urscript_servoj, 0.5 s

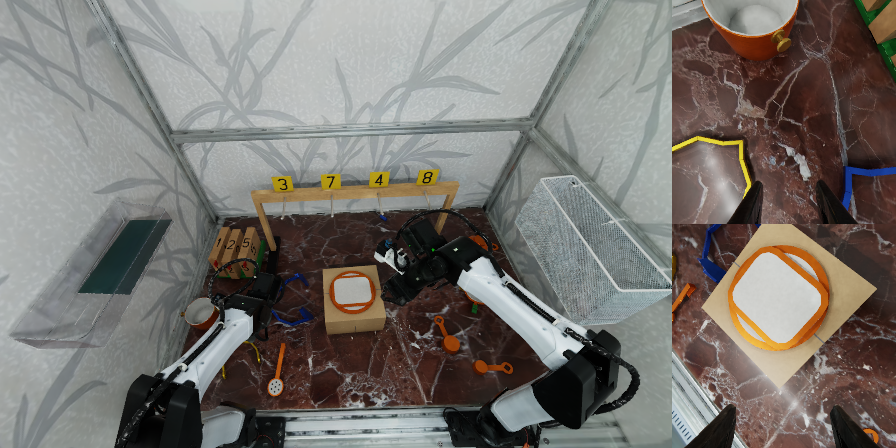R joints 30 91 86 -63 -18 -9, 285 -84 200, 13 44 -89, 69 -68 -24, 63. L joints -13 77 46 -47 -30 -77, 261 326 82, 28 44 -85, 90 -42 8, 38. Camera -54 50 869, 65 1 -76, -2 -100 -3
servoj([0.5149, 1.5845, 1.4942, -1.1065, -0.3185, -0.1585]) # right
rq_move(79) # right
servoj([-0.2298, 1.3477, 0.8071, -0.8262, -0.5214, -1.3409]) # left
rq_move(150) # left

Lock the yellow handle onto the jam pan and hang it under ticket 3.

servoj([0.4977, 1.5697, 1.4660, -1.1107, -0.2111, 0.0991]) # right
rq_move(76) # right
servoj([-0.2987, 1.4855, 0.8848, -1.0657, -0.4872, -1.7685]) # left
rq_move(151) # left
